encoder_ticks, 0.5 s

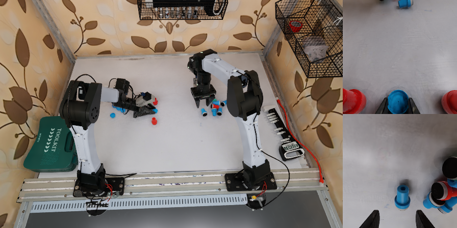R joints 23 132 114 -87 -3 12, 351 -146 54, -26 -5 -96, 19 -98 0, 45. L joints -11 120 64 -17 58 71, 354 94 14, -1 -87 -50, -100 2 -2, 24. Camera -174 10 831, 52 -1 -85, -3 -100 -1
2310,3548,3340,1064,2011,2183,45,1925,3417,2778,1857,2712,2860,24

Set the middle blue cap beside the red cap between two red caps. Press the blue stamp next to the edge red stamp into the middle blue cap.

2310,3551,3351,1040,2014,2194,44,1921,3417,2773,1852,2721,2859,19
